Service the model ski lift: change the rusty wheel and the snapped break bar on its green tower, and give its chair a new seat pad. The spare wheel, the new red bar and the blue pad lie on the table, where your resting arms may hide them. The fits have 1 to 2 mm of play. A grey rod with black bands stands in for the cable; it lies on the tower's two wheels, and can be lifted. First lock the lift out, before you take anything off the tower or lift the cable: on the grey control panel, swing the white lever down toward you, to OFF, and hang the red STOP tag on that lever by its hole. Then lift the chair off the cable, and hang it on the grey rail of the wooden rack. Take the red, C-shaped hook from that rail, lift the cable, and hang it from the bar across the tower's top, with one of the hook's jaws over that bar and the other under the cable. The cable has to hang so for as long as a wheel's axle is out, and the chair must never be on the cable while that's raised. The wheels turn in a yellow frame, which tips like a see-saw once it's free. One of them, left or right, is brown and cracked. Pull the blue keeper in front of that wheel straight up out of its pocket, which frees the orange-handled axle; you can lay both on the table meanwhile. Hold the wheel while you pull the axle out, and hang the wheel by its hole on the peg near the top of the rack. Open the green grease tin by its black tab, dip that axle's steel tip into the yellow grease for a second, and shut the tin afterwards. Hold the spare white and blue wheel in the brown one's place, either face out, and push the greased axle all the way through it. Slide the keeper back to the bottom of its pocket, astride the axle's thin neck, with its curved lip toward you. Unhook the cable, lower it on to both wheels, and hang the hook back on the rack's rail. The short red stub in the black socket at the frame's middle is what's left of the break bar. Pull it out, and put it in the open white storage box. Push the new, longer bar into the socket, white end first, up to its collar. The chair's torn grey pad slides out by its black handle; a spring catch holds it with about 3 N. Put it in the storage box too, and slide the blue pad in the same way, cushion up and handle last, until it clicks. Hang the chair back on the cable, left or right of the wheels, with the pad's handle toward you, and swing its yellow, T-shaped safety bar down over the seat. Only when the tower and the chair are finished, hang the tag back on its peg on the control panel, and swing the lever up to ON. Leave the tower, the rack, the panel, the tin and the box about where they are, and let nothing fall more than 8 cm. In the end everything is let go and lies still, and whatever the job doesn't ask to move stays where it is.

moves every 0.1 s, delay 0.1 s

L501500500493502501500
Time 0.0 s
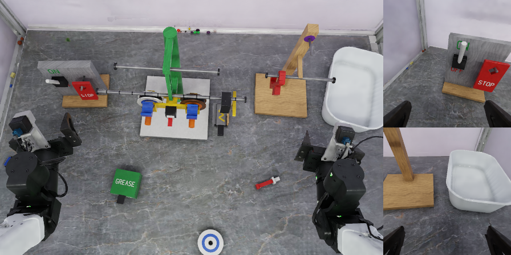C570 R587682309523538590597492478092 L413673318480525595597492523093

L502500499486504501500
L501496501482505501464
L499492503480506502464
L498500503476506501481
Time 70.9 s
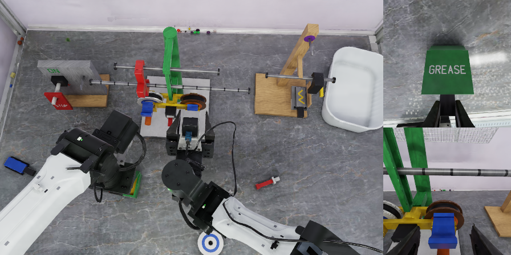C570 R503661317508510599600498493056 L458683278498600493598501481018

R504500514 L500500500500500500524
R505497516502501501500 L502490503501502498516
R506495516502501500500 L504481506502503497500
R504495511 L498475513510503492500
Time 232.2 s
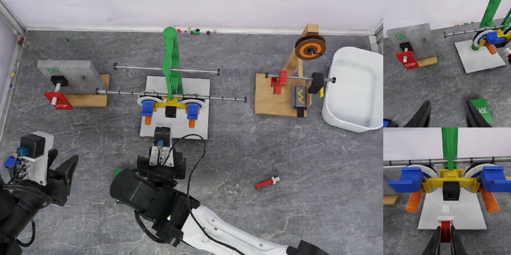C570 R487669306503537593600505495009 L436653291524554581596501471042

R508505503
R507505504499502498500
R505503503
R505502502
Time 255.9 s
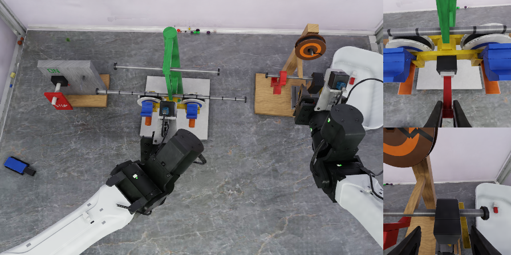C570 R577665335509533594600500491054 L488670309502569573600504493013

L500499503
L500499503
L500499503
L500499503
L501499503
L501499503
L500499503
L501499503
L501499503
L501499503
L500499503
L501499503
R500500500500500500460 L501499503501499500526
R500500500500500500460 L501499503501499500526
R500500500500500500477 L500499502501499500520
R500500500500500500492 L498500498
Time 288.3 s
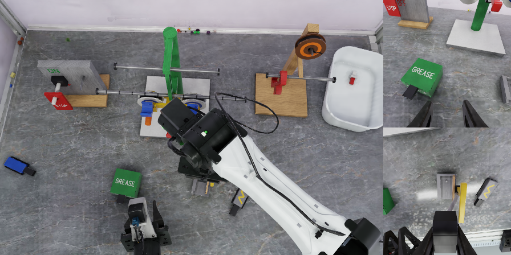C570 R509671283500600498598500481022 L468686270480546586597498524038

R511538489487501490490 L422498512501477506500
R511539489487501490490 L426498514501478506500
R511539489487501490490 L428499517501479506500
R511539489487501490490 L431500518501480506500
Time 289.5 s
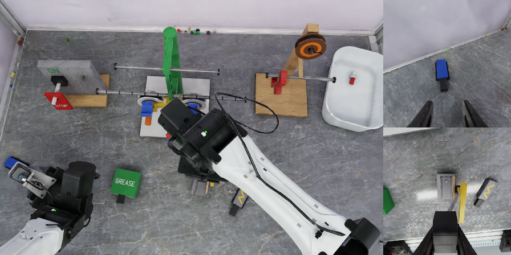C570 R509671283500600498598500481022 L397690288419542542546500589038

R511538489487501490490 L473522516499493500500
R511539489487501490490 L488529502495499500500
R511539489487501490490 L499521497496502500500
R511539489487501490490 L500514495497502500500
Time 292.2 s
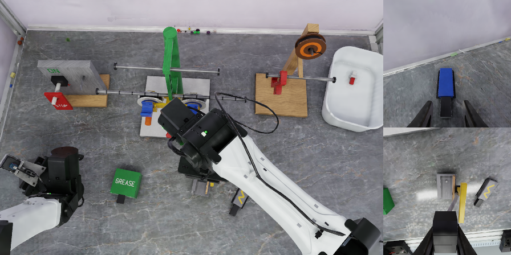C570 R509671283500600498598500481022 L391696292416541536540501592038

R511539489487501490490 L497515496
R511538489487501490490 L497521495
R511539489487501490490 L498524493497500501500
R511538489487501490490 L499521494497501501500
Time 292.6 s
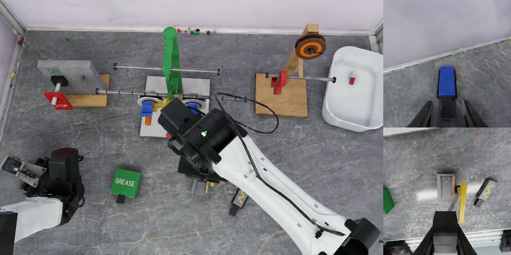C570 R509671283500600498598500481022 L390700291416541535539501592038

R511539489487501490490 L499519495496501501500
R511539489487501490490 L499514495496501501500
R511539489487501490490 L499510495497500501500
R511538489487501490490 L500502499500500500500
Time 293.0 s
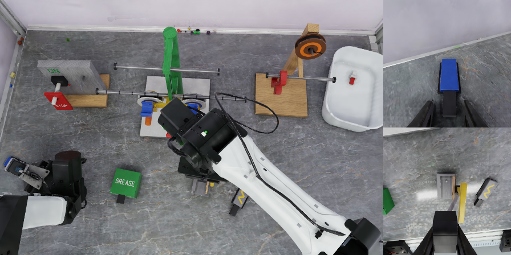C570 R509671283500600498598500481022 L390703291416541535539502592038

R511538489487501490490 L500498502501500500500
R511539489487501490490 L500498502
R511539489487501490490 L500498502
R511538489487501490490
R511539489487501490490
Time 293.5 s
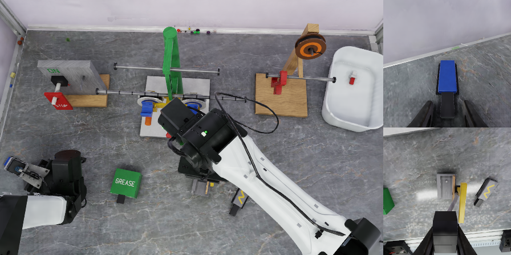C570 R509671283500600498598500481022 L390702291416541535539501592038

R511539489487501490490
R511539489487501490490
R511538489487501490490
R511539489487501490490
R511538489487501490490 L500500500500500500471
R511539489487501490490 L500500500501500500471
R511539489487501490490 L500500500501500500485
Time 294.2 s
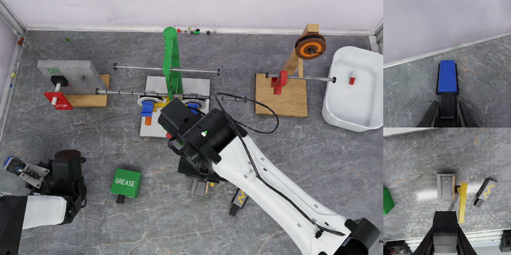C570 R509671283500600498598500481022 L390702291416541535539501592016

R511539489487501490490 L500500500500500500494
R511538489487501490490 L500500500500500500494
R511538489487501490490 L500500500500500500494
R511539489487501490490 L502494495497500500490
R511539489487501490490 L504487490493500500490
R511539489487501490490 L523480488493507500490
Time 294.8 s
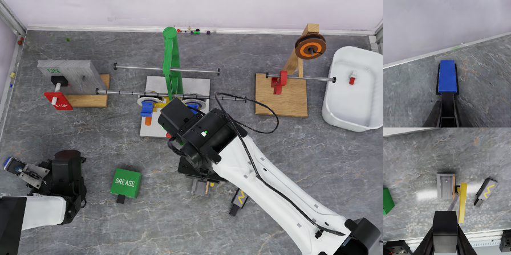C570 R509671283500600498598500481022 L390701290416542534539503592016

R511538489487501490490 L541478486492514501490
R511539489487501490490 L559480488493520501490
R511539489487501490490 L564483485492522501490
R511538489487501490490 L563486482492522501490
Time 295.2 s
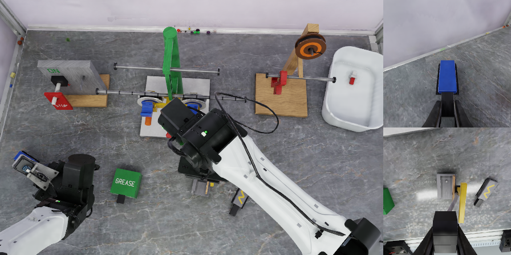C570 R509671283500600498598500481022 L407690290425542551557501582016

R511538489487501490490 L562487480493521501490
R511539489487501490490 L562487480495521501490
R511539489487501490490 L562487480495521501490
R511538489487501490490 L561492476494522502490
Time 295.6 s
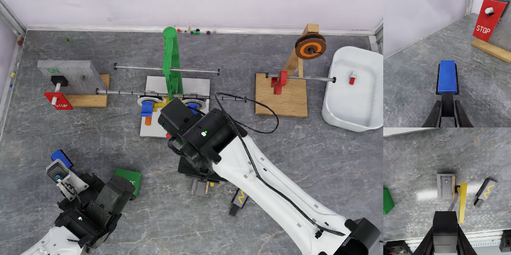C570 R509671283500600498598500481022 L431685286444546569578502562016

R511539489487501490490 L562495475494522502490
R511538489487501490490 L563497472495522502490
R511539489487501490490 L563499471494522502490
R511538489487501490490 L563501469495522502490
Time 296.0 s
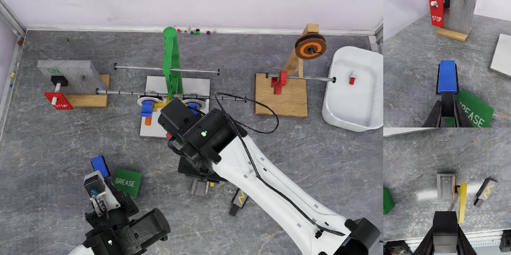C570 R509671283500600498598500481022 L455682278466548581593502538016

R511539489487501490490 L562503468495522501490
R511539489487501490490 L563506465494523501490
R511539489487501490490 L564508463494523501490
R511538489487501490490 L566509461495523501490
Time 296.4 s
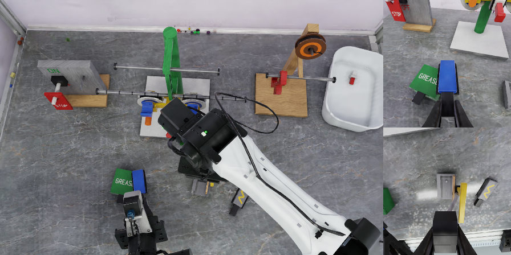C570 R509671283500600498598500481022 L477681267490550586599500512016

R511539489487501490490 L567510460495524501490
R511539489487501490490 L567513458495524501490
R511538489487501490490 L567513456496524500490
R511539489487501490490 L545522474497517503490
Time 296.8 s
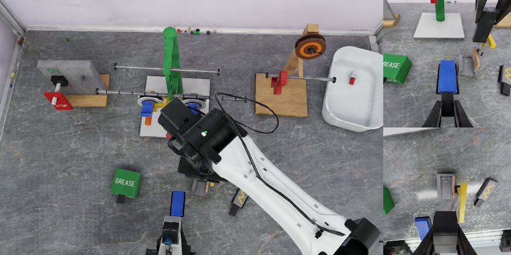C570 R509671283500600498598500481022 L497683254512553584599498487016

R511539489487501490490 L523530493497510505490
R511538489487501490490 L507529509498504505490
R511539489487501490490 L501526514498502504490
R511539489487501490490 L501519512498501502490
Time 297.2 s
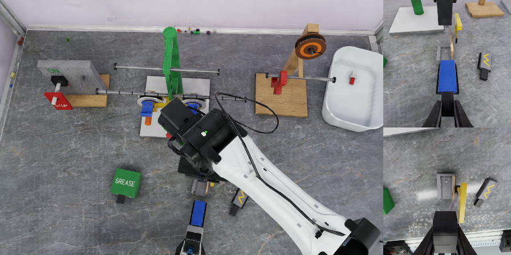C570 R509671283500600498598500481022 L503688254516553583598500481016

R511539489487501490490 L501514509498501501490
R511538489487501490490 L501512504
R511539489487501490490 L499512500498502503490
R511539489487501490490 L498513498498502504490
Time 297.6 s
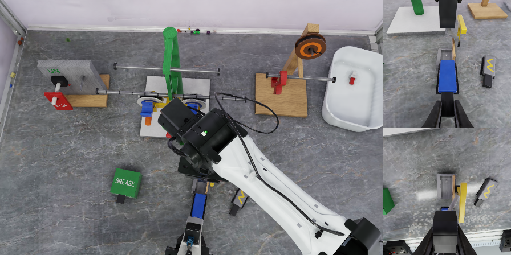C570 R509671283500600498598500481022 L504688257517553583598497482016

R511538489487501490490 L497513498498502504490
R511539489487501490490 L496513498498502504490
R511538489487501490490 L496513498498501505490
R511538489487501490490 L496513498498501505490
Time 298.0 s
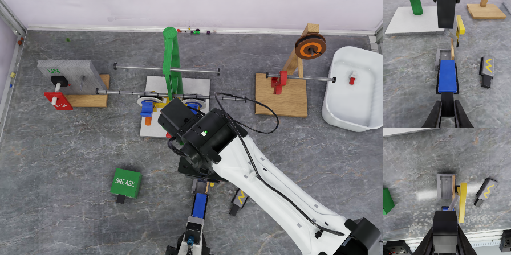C570 R509671283500600498598500481022 L504688257517553583598497482016

R511538489487501490490 L496512497498501504490
R511539489487501490490 L496512497498501504490
R511539489487501490490 L496512497498501504490
R511538489487501490490 L496512497498501504490
R511539489487501490490 L496512497498501504490
R511538489487501490490 L497511498498501504490
R511538489487501490490 L497508498498501503490
R511539489487501490490 L498504499
